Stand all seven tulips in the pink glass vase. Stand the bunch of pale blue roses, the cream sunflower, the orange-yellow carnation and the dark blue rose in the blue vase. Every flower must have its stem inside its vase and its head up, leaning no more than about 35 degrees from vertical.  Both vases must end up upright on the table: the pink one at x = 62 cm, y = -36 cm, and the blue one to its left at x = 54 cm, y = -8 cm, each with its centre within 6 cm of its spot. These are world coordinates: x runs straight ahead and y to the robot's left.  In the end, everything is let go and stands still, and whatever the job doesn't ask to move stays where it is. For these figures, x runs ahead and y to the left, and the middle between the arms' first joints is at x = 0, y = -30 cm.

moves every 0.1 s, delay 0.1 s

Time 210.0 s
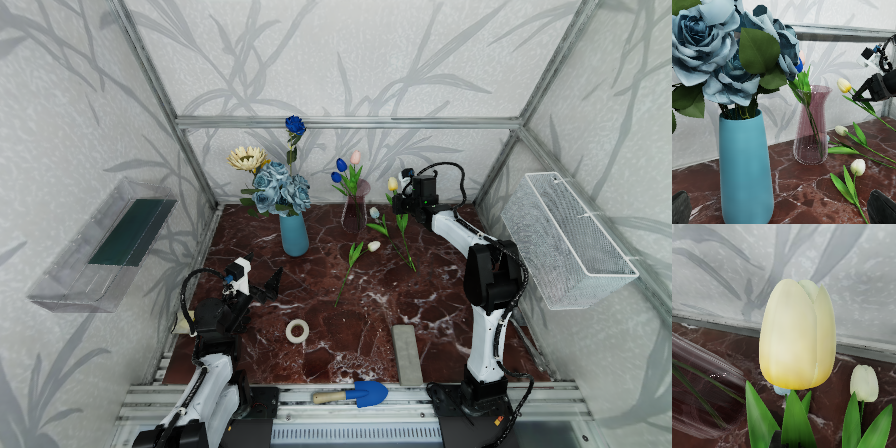C550 R556674429469553579595514528003 L457659352543489589590501456095

R489422501522498510500
R488415498524498512500
R487406497527498513500
R489418496524498511500
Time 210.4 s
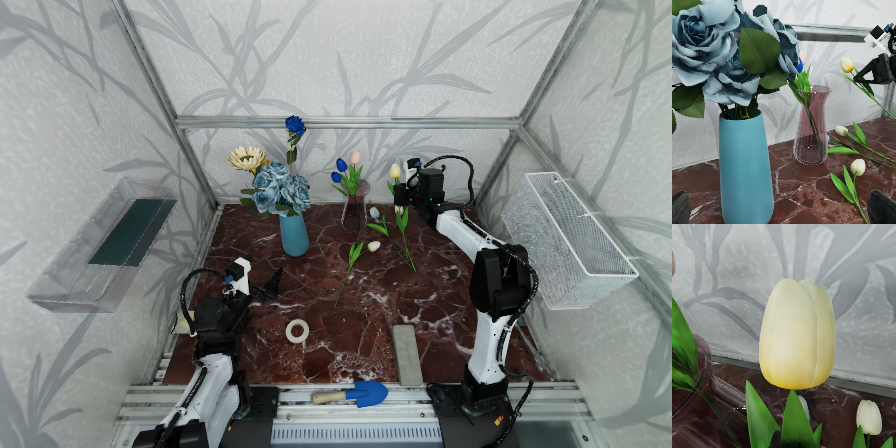C550 R555660429466539585594519529003 L457659352543489589590501456095

R489407495527498512500
R489423494522497510500
R487415492524497512500
R488427492521497509500
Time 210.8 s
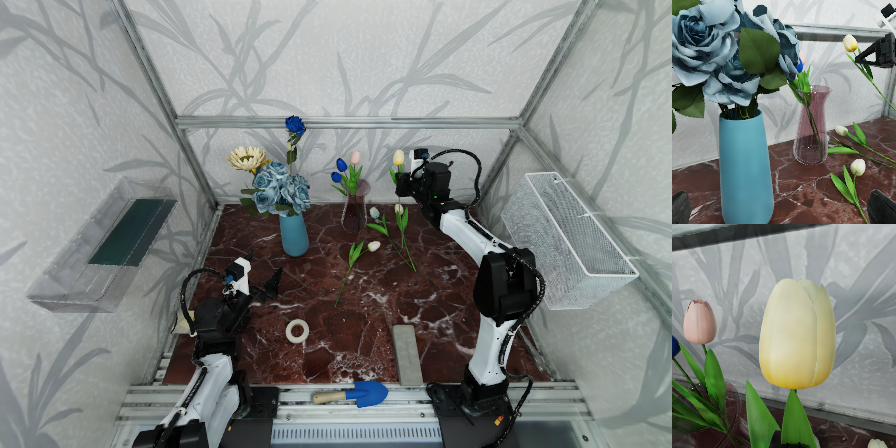C550 R555647430463525590592522532003 L457659352543489589590501456095

R486413490525498511500
R487420490523498509500
R488427489521498508500
R488413488525498510500
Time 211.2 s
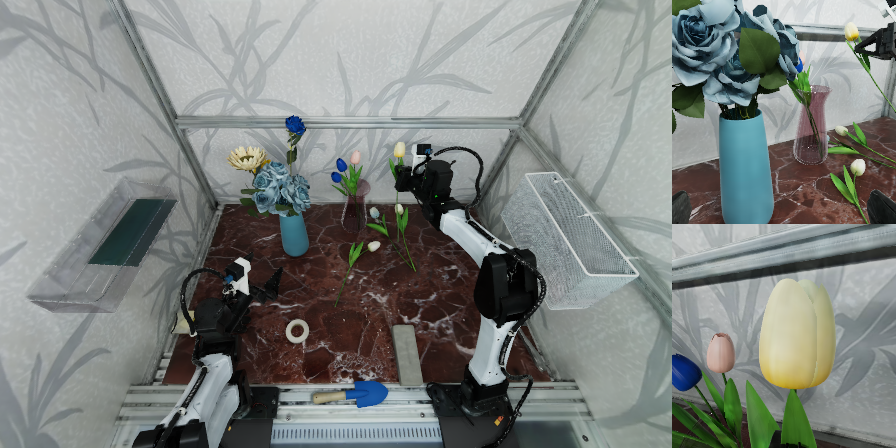C550 R553640430462515591591525534003 L457659352543489589590501456095

R490418488523498509500
R491423488521498508500
R489414487525499510500
R490422486523499508500
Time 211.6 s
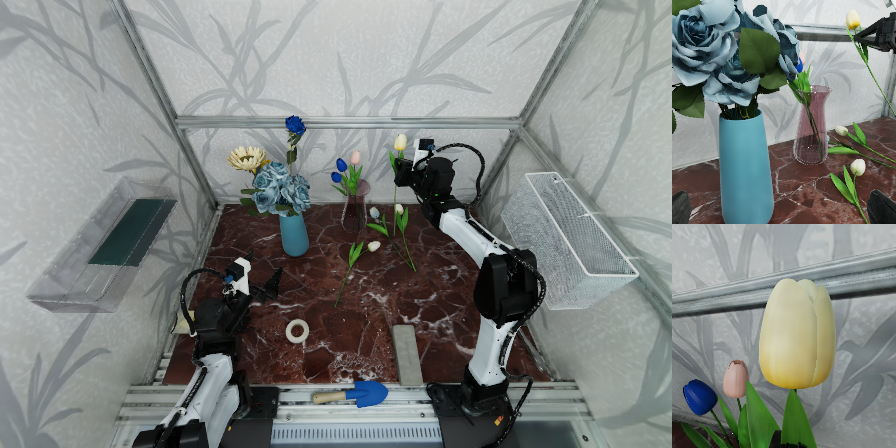C550 R552633431461506592589527536003 L457659352543489589590501456095

R491427486521499507500
R490420486524499509500
R493426486522500508500
R490415486528500511500
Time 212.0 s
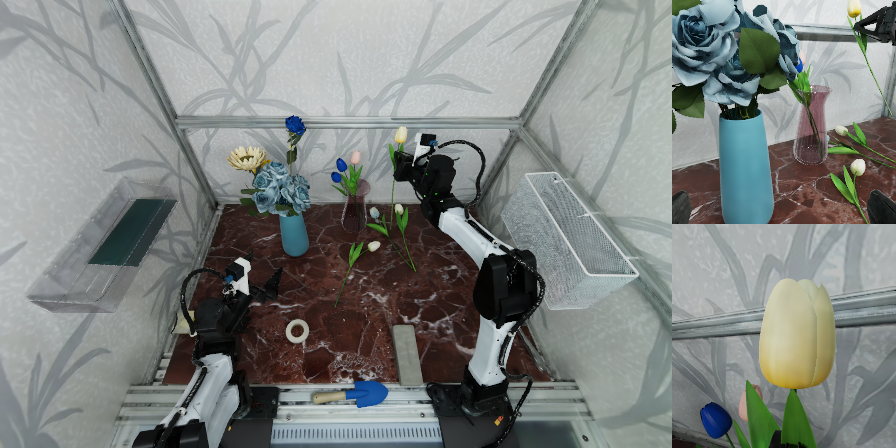C550 R550623430461494592588528539003 L457659352543489589590501456095

R491430487523500509500
R490427488526500511500
R489430490528500512500
R486432492531500514500
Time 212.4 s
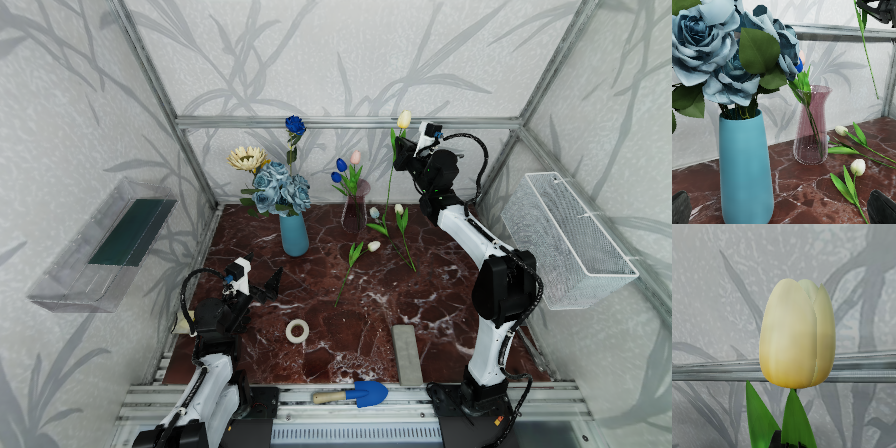C550 R549611429462479590586527543003 L457659352543489589590501456095

R485439491532500514500
R486444490533500514500
R489451488531500513500
R491455485529500512500
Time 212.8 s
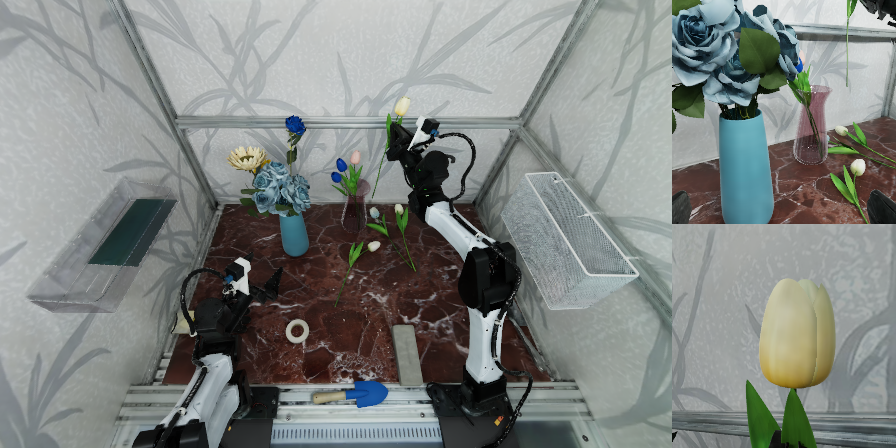C550 R544603432465456583583525549003 L457659352543489589590501456095

R493459483527500510500
R494462482524500509500
R494466482521500508500
R495471482516500506500
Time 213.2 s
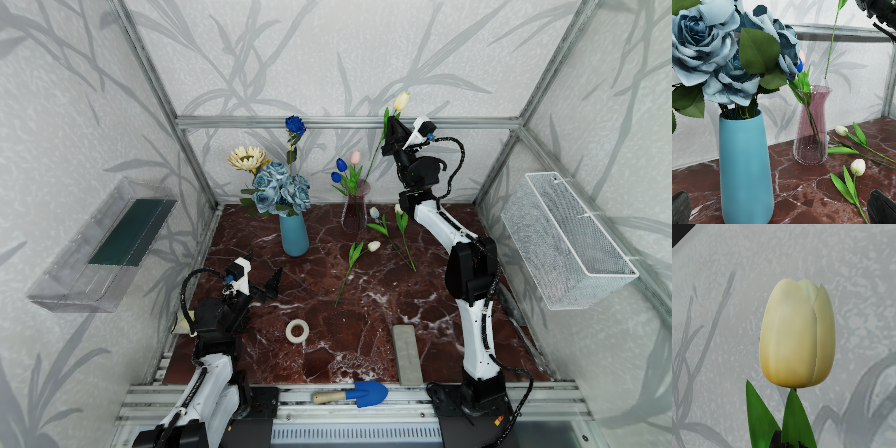C550 R542598433468440573582522553003 L457659352543489589590501456095

R496475483512500505500
R497477484509500504500
R497478485508500504500
R496480486507500503500
